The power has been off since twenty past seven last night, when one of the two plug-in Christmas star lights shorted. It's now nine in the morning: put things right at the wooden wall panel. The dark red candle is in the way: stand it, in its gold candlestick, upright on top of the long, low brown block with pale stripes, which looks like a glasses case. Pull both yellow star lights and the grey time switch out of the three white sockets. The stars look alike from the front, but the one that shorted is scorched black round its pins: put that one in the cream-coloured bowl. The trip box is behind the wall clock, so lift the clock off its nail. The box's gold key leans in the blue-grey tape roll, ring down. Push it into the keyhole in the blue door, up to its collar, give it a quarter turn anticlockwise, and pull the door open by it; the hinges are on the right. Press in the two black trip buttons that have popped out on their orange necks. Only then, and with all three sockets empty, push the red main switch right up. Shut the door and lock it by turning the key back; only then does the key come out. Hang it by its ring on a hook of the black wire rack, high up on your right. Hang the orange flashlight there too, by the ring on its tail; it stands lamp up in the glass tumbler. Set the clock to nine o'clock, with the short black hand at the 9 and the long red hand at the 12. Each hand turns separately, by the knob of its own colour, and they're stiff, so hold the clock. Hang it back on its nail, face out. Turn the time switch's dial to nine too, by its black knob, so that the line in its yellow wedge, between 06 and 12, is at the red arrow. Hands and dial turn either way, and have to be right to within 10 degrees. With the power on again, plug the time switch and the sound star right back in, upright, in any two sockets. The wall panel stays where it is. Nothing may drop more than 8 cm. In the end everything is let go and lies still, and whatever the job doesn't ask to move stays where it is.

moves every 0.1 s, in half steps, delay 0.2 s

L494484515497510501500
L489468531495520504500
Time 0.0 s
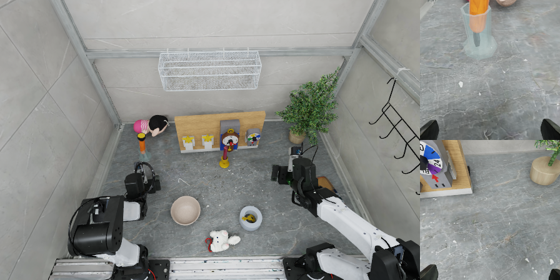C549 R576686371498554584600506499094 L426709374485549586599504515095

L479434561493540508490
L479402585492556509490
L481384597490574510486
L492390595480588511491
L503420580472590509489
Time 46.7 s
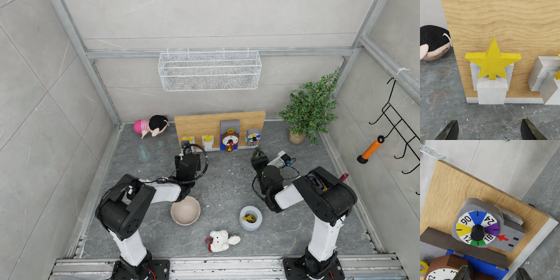C549 R552687393494502600544590500039 L475690394491531595600500509059

R485490505504494505500
R488492505503496502500
R492494502
R496498502
hold
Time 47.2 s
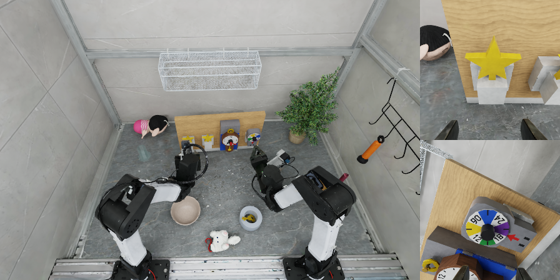C549 R550685394492499600541591504039 L475690394491531595600500509059

hold
hold
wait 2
R501500519
R499500538
R493498552
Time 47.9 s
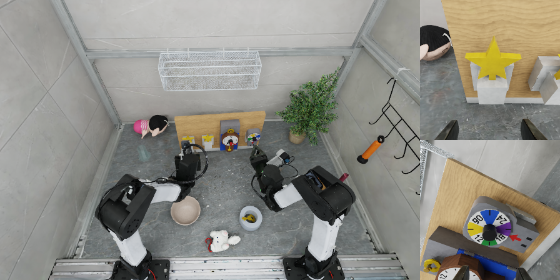C549 R550685395491499600541591505039 L475690394491531595600500509059

R497504554
R498508547495498497500
R497512545493498496500
R500516528493498496500
R499518513493500496500
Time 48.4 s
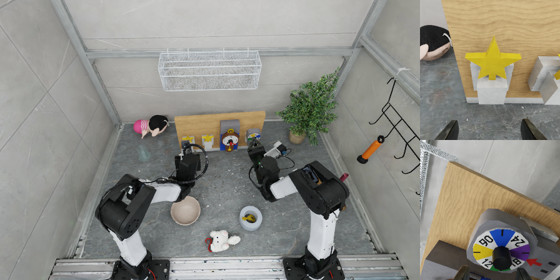C549 R548682405491496600540591508039 L475690394491531595600500509059

R501518503493500496500
R502516501493500496500
R502512501495500497500
R502512501495500497500
R502510501
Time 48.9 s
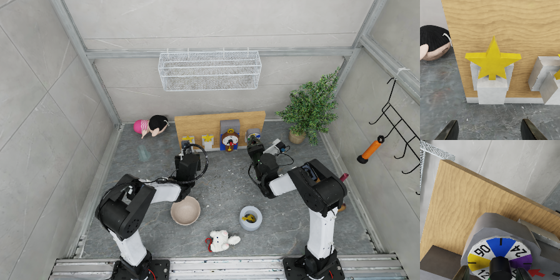C549 R548683407491497600540591506039 L475690394491531595600500509059

R502506501
R502504501
hold
hold
hold
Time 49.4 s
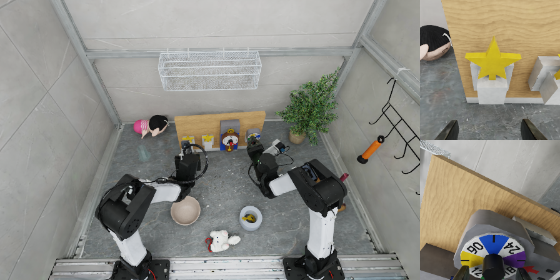C549 R548684407491499600541591505039 L475690394491531595600500509059

R502498501500500500495
R502498501500500500495
R500498500500500500490
R500498500500500500490
R500496500502500501490
R500496500502500501490
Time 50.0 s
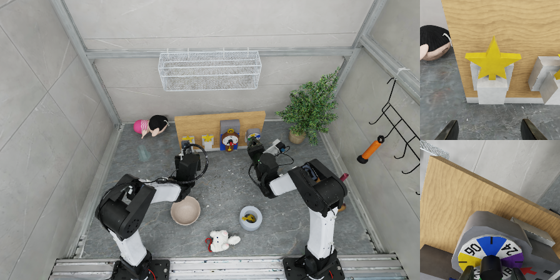C549 R548684407491500600541591504027 L475690394491531595600500509059

R500496500502500501490
R500498500500500500491
R501498498500500500491
R501498498500500500495
R501498498500500500495
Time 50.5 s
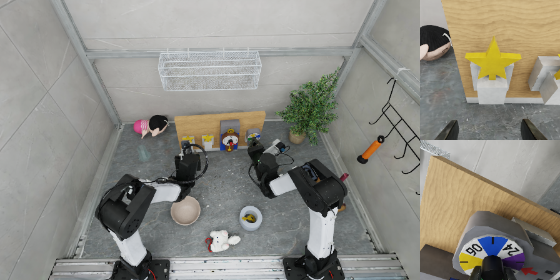C549 R548684407491499600541591505018 L475690394491531595600500509059

R501498498503502483495
R501498498503502467505
R500498500506502441500
R498498499507502419500
R498498499511502393500
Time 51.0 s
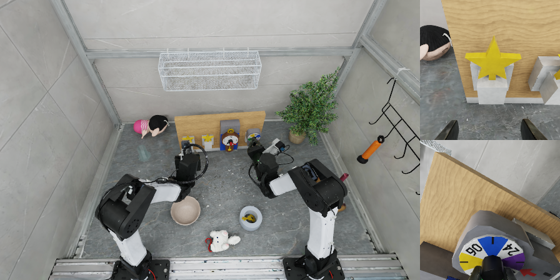C549 R548684407491499600552585505018 L475690394491531595600500509059

R498498499511502373500
R498496499513502357500
R498496499515502349500
R497496498515502345500
R497496498513500344500
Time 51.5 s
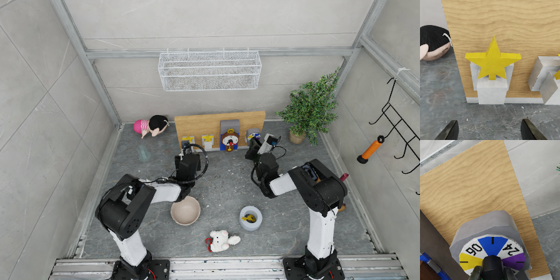C549 R549685407491500600598518508018 L475690394491531595600500509059

R495496497514500342500
R493496496514500342500
R492496498513500344500
R492498498513500344500
R493498496510500358500
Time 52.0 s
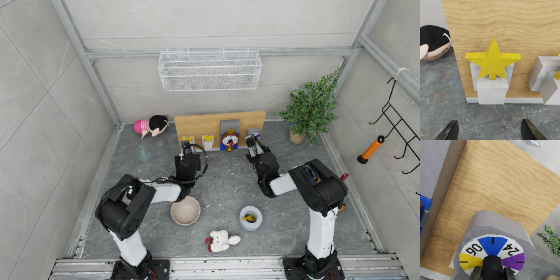C549 R550684407492500600577437506018 L475690394491531595600500509059

R490500497509500372500
R492502498507500396500
R493502496506500413500
R493504496502498444500
R493504496500498468500
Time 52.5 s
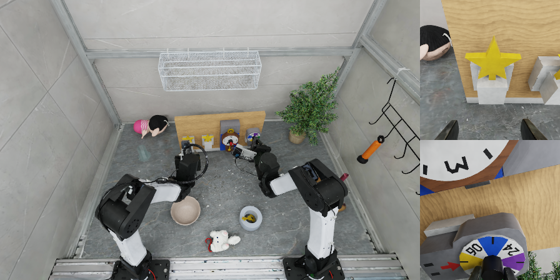C549 R550683407493499600514401500018 L475690394491531595600500509059

R493506496498498483500
R492506498498498492500
R493506496498498496517
R493506496497498498517
R493502496497498501511
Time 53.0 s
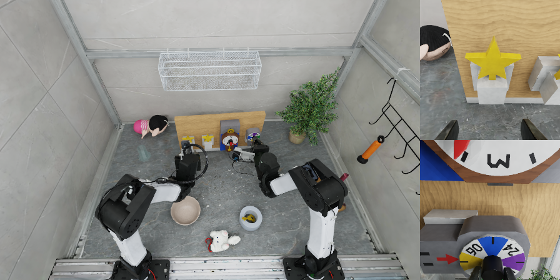C549 R550683407493500600499400499024 L475690394491531595600500509059

R495498497
R495494497
R497492498
R498492499
R500492500
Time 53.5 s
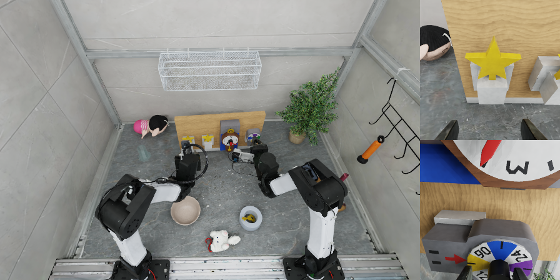C549 R549685407492502600498400502034 L475690394491531595600500509059

R501492498
R501492498
R500492500
R500494500
hold
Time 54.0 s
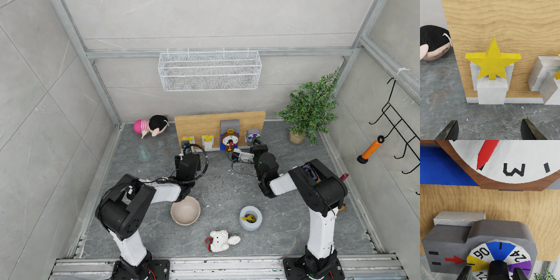C549 R549684407492501600499400501034 L475690394491531595600500509059

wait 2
R503498479
R505498459
R506498457498502512500
R505494471496504523500
R507492488490510545509
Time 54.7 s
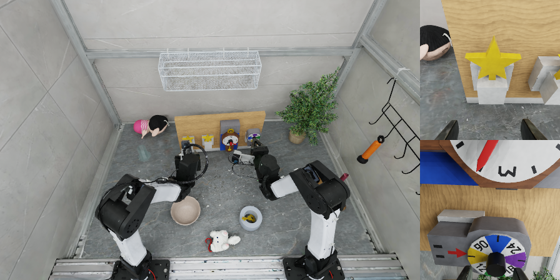C549 R548684402490502599500400502034 L475690394491531595600500509059

R510498494483514562509
R511508497474516573510
R511512502470516580506
R510516503470518584509
R509522505469518586507
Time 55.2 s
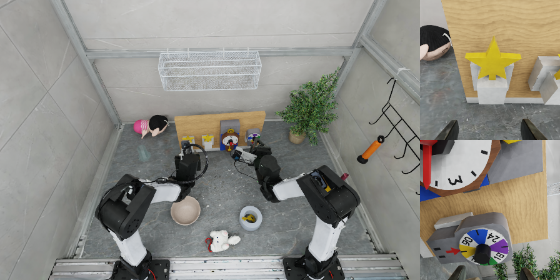C549 R548680400494505600536407507048 L475690394491531595600500509059

R507534504469518586510
R506542501467518585506
R506548501468518588509
R506552501470518589506
R503552502470516589509
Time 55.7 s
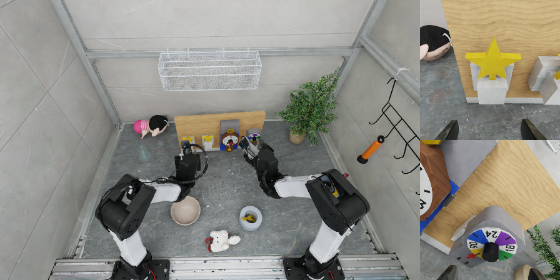C549 R549683400496519598579440515063 L475690394491531595600500509059

R501552503473516588506
R501548505476514578507
R505542507477514568500
R505536507483510546500
R505530507488506525500
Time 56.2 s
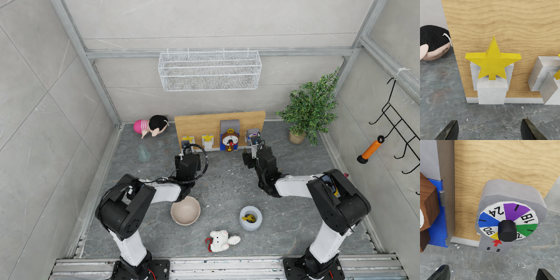C549 R548689399491529595599489513075 L475690394491531595600500509059

R505524507491504511500
R508524507492502502500
R508524507491502499500
R509524508492502498500
R508522507493502496500
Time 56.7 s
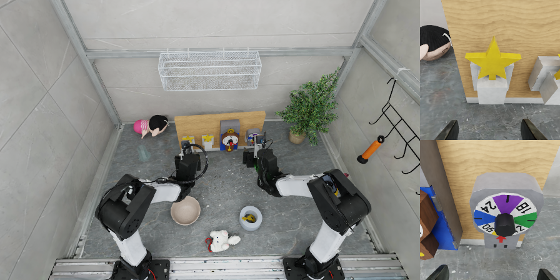C549 R548690399489531594599502511075 L475690394491531595600500509059

R504516505
R502510501
hold
hold
hold
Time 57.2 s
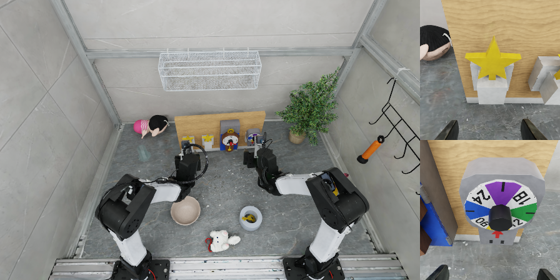C549 R548693400490534593599501510075 L475690394491531595600500509059

R502508520503502499500
R506518538
R506522554
R503514559
R494500559508500502500
R488494558508498502500
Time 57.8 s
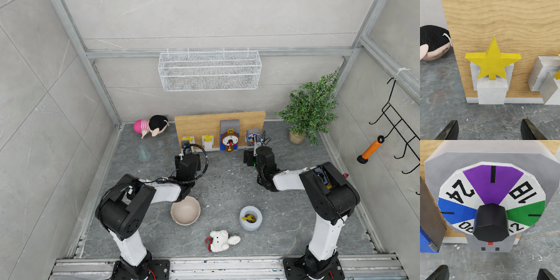C549 R550699407492537593600500508075 L475690394491531595600500509059

R488492537508498502500
R493492517506498501500
R496492502
R497492501
R497492501
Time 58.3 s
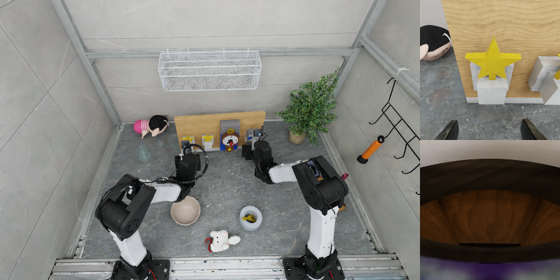C549 R549699414492535593600501508075 L475690394491531595600500509059

R497492501
R497494501
R498496499
hold
hold
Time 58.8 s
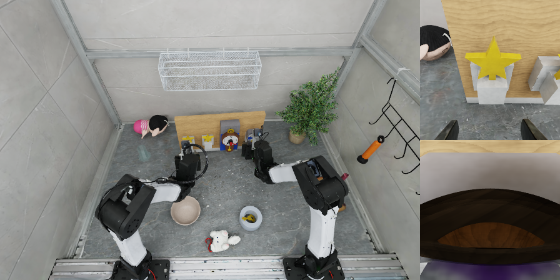C549 R549698414491533594600501509075 L475690394491531595600500509059

R499504497
R499504497
R499504497
R499504497
R499504497
R499504497
R501506498
R502504497
R501504498
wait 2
R500500500498500499491
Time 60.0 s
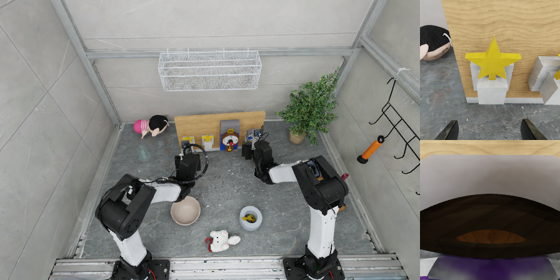C549 R549698414491533594600501509075 L475690394491531595600500509059

R500502500498500499491
R500502500498500499482
R500500500500500500482
R500500500500500500482
R500500500500500500482
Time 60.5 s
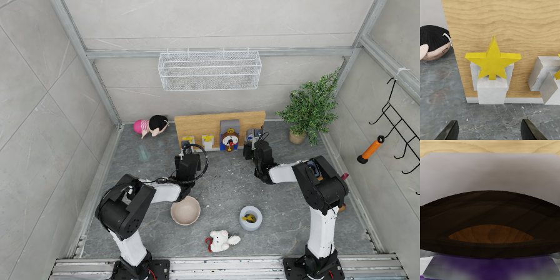C549 R549698414492533594600501509052 L475690394491531595600500509059

R500500500500500500482
R502500501500500500486
R502500501500500500491
R500500500500500500491
R500500500500500500491
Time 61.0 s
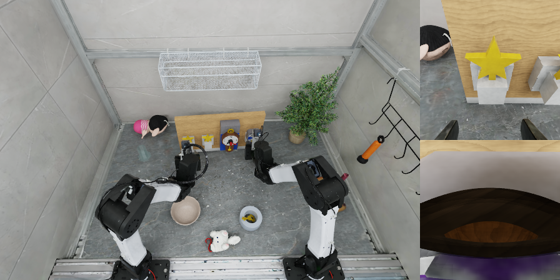C549 R548698414491533594600501509042 L475690394491531595600500509059

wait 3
R501498498496500500490
R502496497491500499490
R501496494491500499490
R502496492493500500490
R502496489
R501496487
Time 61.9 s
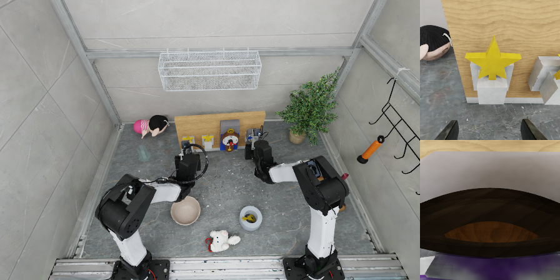C549 R549698414491535593600501509042 L475690394491531595600500509059

R501496482
R503496479
R505498475
R506496473
R508496474
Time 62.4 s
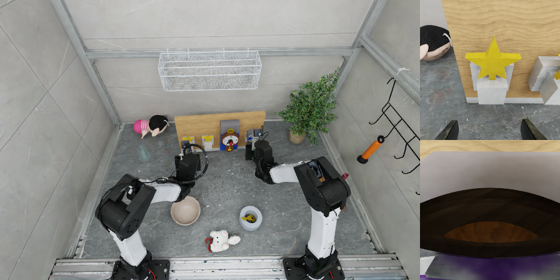C549 R549698412491536593600501510042 L475690394491531595600500509059

R508498474
R507496479
R506496478
R503486479
R498468487509504505490
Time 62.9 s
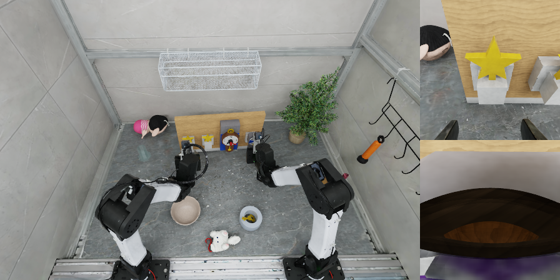C549 R550702408491540591600499510042 L475690394491531595600500509059

R496454495512504507490
R496446502514504508490
R497446505514504508490
R499448506514504508490
R499450506514504508490
